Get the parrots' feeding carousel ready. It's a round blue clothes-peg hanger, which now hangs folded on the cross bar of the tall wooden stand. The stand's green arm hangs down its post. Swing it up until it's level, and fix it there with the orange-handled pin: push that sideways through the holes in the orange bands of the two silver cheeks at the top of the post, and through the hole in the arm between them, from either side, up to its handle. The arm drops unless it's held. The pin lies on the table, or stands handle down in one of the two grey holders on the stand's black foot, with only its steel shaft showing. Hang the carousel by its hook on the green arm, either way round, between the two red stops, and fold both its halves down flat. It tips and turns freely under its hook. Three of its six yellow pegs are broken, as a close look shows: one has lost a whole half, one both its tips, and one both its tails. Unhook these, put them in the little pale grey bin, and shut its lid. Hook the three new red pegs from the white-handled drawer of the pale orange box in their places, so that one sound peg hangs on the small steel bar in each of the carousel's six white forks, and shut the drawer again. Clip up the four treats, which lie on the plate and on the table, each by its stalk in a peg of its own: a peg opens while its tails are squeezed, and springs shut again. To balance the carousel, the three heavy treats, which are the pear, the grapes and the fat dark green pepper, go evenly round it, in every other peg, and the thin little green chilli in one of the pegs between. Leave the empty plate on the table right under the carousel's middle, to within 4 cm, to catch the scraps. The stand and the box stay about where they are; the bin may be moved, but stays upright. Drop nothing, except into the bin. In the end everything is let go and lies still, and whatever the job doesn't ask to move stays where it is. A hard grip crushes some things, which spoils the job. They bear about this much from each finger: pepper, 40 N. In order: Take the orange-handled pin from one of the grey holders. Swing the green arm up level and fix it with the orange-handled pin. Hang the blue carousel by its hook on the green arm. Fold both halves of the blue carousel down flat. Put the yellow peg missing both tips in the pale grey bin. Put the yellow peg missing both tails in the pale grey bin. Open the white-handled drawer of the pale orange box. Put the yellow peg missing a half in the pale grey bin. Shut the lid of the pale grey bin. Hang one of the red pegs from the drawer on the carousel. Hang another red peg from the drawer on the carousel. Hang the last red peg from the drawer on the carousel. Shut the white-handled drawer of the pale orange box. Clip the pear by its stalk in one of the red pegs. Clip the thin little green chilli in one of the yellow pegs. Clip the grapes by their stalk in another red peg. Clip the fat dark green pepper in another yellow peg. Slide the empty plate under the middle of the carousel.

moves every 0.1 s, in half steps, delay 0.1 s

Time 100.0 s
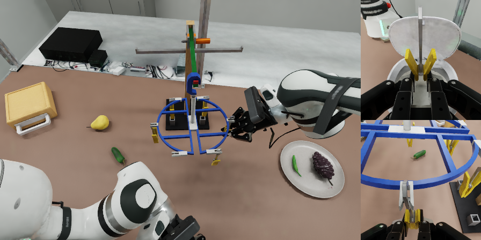C556 R538654341428570500500499600018e615553239 L516669234557543429422500437018e402554252

R509488479497496496490 L496496501
R509490479497496496490 L496496501
R507490481 L496496501
R518492485 L496496501
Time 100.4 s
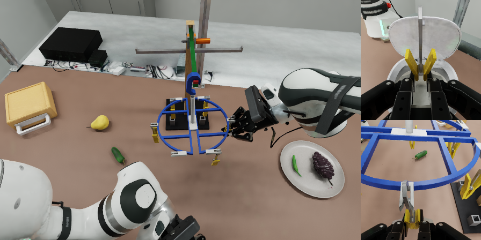C556 R539653340428570499499500600018e615552238 L516669234557543429422500437018e402554252

R529496488 L496496501
R537500493 L496496501
R542502496 L496496501
R544504498 L496498501
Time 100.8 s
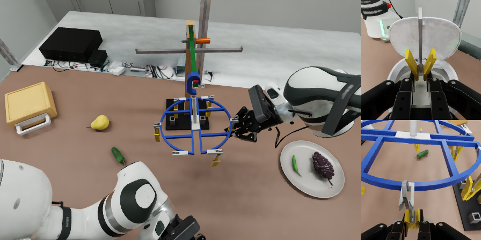C556 R542651338429570498498501600018e616551236 L516669234557543429422500437018e402554252

R544506498 L496500501
R542506498 L494500499
R542508496 L494502499
R530506498504496499490 L496502499
